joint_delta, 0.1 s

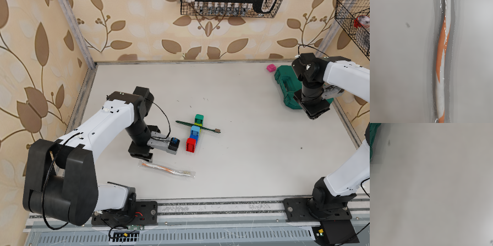R joints 5 95 72 -62 25 78, 319 -347 123, 12 -41 -90, -96 -28 0, 58. L joints -15 71 48 -66 12 90, 171 223 98, -5 -20 -98, -97 26 -1, 57. Camera -175 122 748, 58 -1 -81, -2 -100 0

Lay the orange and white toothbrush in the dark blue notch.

R500500500500500500501 L513481487487504513501
